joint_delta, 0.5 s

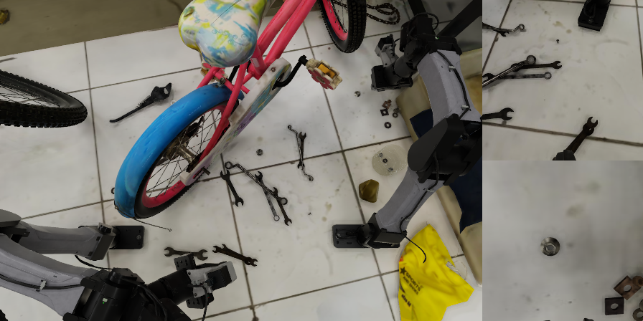R joints -6 125 112 -67 1 -13, 461 -437 103, 16 -2 -99, 11 -99 3, 21. L joints -113 73 66 -40 -31 -30, -47 38 244, 27 -73 -63, -94 -33 -1, 0. Camera 51 1 874, 21 -1 -98, 0 -100 1

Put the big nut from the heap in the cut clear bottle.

R514554570460498546499
